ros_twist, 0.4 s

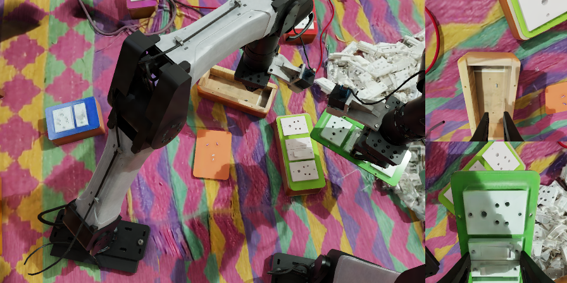R 255 -245 147, 6 14 -99, 92 -39 0, 56. L 375 -25 84, -2 0 -100, -99 17 2, 18. Camera 12 -6 704, 32 6 -94, 19 -98 0

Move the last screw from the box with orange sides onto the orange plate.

right_twist: {linear: {x: 0.000, y: 0.000, z: 0.000}, angular: {x: 0.00, y: 0.00, z: 0.00}}
right_gripper: {position: 0.049}
left_twist: {linear: {x: 0.000, y: 0.002, z: -0.003}, angular: {x: 0.00, y: 0.01, z: 0.02}}
left_gripper: {position: 0.019}
